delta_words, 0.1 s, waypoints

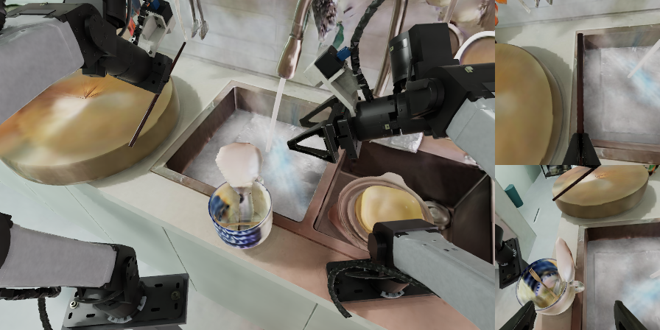R 77 334 346, -84 46 27, 39 18 90, 70. L -177 324 502, 19 71 68, 90 14 -41, 5. Camera 722, -3 77 64, 100 3 0

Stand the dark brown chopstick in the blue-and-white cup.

R right 13 down 5 near 3 tipnear 6 cw 6 tipright 5 open 1 L right 22 up 18 near 15 tipaway 5 tipright 3 close 5
